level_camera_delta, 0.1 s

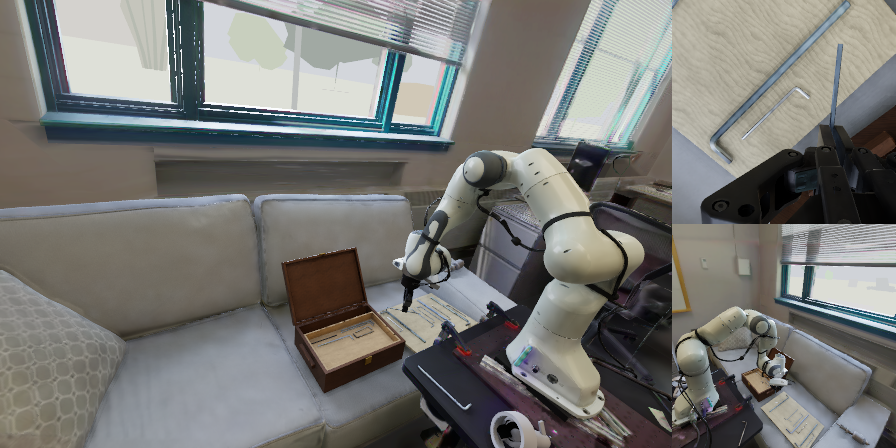R 422 844 1052, 6 99 -9, -21 -8 -97, 3. Camera 991, 7 43 90, 99 -16 0

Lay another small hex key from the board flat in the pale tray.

R420487461501468502497
